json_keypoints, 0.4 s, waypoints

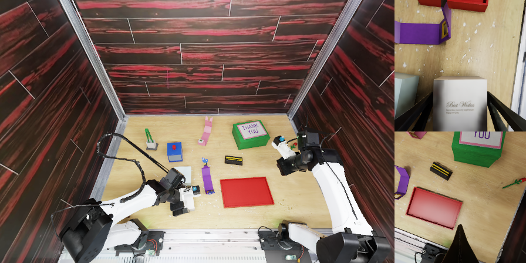R 253 -297 190, 39 17 -91, 37 -93 -1, 0. L 156 112 30, 8 -47 -88, -99 -16 0, 93. Camera -123 50 883, 64 1 -77, 0 -100 -1
{"right": {"points": [206.4, -316.6, 299.1, 249.0, -287.4, 190.4, 256.5, -306.0, 190.2]}, "left": {"points": [146.2, 168.0, 135.6, 99.9, 102.8, 29.8, 211.4, 121.4, 29.9]}}

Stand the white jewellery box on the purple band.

{"right": {"points": [206.5, -316.6, 299.2, 249.0, -287.4, 190.4, 256.5, -306.0, 190.1]}, "left": {"points": [147.0, 167.5, 133.5, 99.8, 102.7, 27.6, 211.9, 121.5, 27.2]}}
